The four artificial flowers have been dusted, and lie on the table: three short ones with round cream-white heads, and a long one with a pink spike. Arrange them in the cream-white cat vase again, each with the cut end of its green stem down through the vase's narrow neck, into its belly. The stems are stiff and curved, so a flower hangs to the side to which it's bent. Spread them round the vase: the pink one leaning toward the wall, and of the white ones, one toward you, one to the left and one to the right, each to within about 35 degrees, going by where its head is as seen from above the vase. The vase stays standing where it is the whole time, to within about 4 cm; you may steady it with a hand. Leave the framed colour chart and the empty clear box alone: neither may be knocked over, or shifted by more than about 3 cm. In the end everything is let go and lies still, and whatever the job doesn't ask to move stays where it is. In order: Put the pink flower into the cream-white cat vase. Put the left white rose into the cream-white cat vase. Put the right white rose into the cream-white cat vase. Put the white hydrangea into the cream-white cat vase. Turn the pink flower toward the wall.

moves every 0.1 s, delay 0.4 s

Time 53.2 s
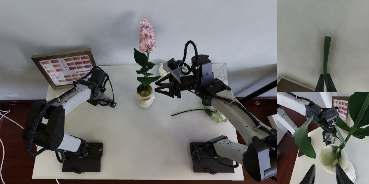C571 R510669313404527500513545589035 L434726321481596519452507413009

L506471477493499499500
L508455484496499498500
L499448495498492494500
L490449503499485491500
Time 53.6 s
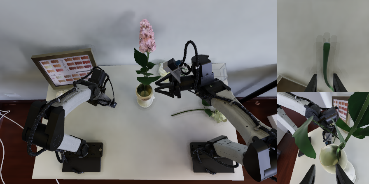C571 R510669313404527500513545589035 L434725320481596519453508412027

L477464503497480489500
L469475502495477488500
L470482503495477486500
L472485507496478485500
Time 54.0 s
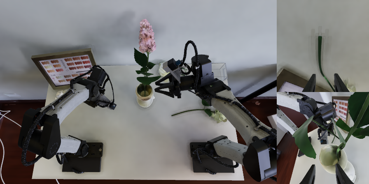C571 R510669313404527500513545589035 L435716315483598511455502411031

L485488507498486489500
L488491506498488490500
L489491506498488490500
L487491508499487490500
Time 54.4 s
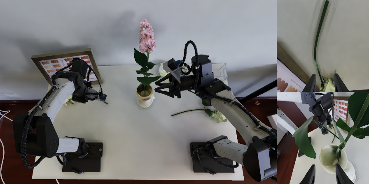C571 R510669313404527500513545589035 L423711316491600503480501402031

L489491508500490492500
L494491506500492493500
L495491506500493493500
L493491507500493494500
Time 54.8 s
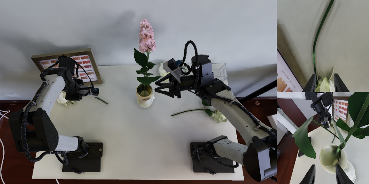C571 R510669313404527500513545589035 L417710317499600499495499400031

L493491507501493494500
L495491507501494494500
L495491506501494494500
L494491507500493495500
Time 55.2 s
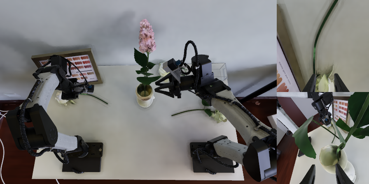C571 R510669313404527500513545589035 L413710318504600498504498400031

L496491506500495495500
L499491506501497496500
L502491504501498497500
L502491504501498497500
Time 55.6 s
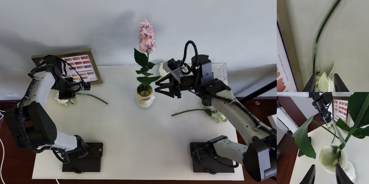C571 R510669313404527500513545589035 L410710319508600498510497401031

L502491504501498498500
L502491504501498498500
L501492504
L501495502
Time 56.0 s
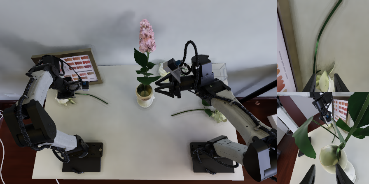C571 R510669313404527500513545589035 L409710319509600497512496401031

L501498500
hold
hold
hold
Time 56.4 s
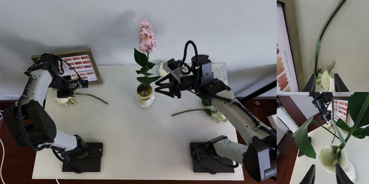C571 R510669313404527500513545589035 L409708320511599498513497401031

hold
L500502501502502502500
L500504502502504504500
L501507503504507507500
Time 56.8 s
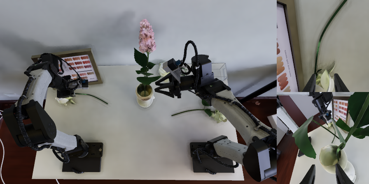C571 R510669313404527500513545589035 L409708320512599498514497401031

L500509505505508510500
L500513507507511513500
L499513510509512515500
L497517513511513515500
L496519516512512515500
L494522518511510513500
L493524519510508511500
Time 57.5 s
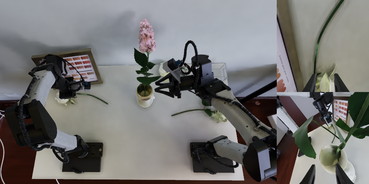C571 R510669313404527500513545589035 L411712320507600497510497401031

L492523517509506508500
L493524514506505507500
L495520511505504506500
L495516510505504505500
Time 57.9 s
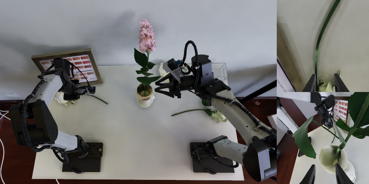C571 R510669313404527500513545589035 L411718321498600502501502400031

L496511508504504505500
L497508506503504505500
L497507505503504505500
L497506503502504505500
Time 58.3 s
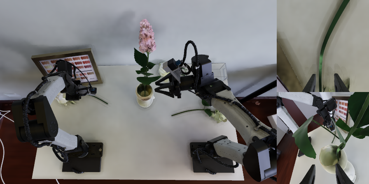C571 R510669313404527500513545589035 L410724323496600505500505400031

L497506502502504504500
L497506502502503504500
L498505502501503504489
L499504502501502503489
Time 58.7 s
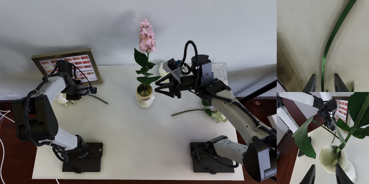C571 R510669313404527500513545589035 L410725324495600507499507400031

L499504501501502502487
L500504501500501501493
L500504501501500501491
L500504501501500500494
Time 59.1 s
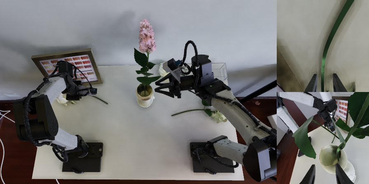C571 R510669313404527500513545589035 L409726324493599507497507400024

L500504501501500500494
L501503501
L501503501500500500494
L501503501
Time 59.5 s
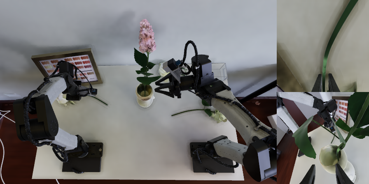C571 R510669313404527500513545589035 L409726324492599507496507400010

L501503501
L501503501
L501502496
L502501492
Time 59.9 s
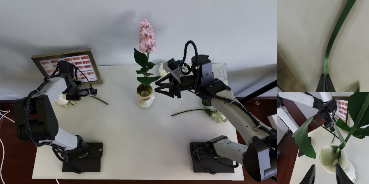C571 R510669313404527500513545589035 L409726324491599508496507400002

L503501480
L504500469
L505501457
L506501447495500499500
L507502447494500498500
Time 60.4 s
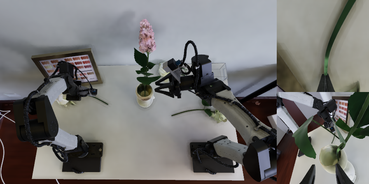C571 R510669313404527500513545589035 L409726324491599509496509400001

L506503450494499498500
L505503459493499498500
L505504465493499498500
L504504472492499498500
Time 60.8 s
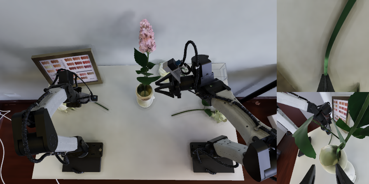C571 R510669313404527500513545589035 L410726317490599514495513401001

L503504475492499498500
L503503477492499498514
L503503477492499498510
L503503477491499498520
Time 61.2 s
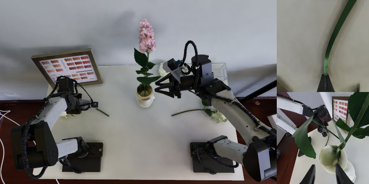C571 R510669313404527500513545589035 L411726308490598516495515401001

L503503476491499498513
L504499475489498497516
L504495474488498497509
L504488474481496495505
